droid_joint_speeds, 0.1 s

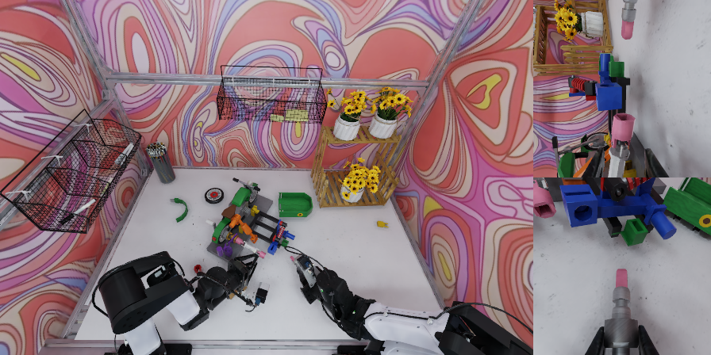R joints 47 68 7 27 16 -4, 232 -123 44, 75 41 -53, 57 -79 20, 24. L joints -50 101 12 75 -8 85, 254 40 66, 72 -64 -25, -23 12 -97, 30. Camera -90 15 818, 70 -1 -72, 0 -100 2

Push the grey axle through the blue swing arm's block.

[-0.25, 0.03, 0.03, 0.01, -0.46, -0.35, 1.00, 0.00, 0.00, 0.00, 0.00, 0.00, 0.00, 0.66]
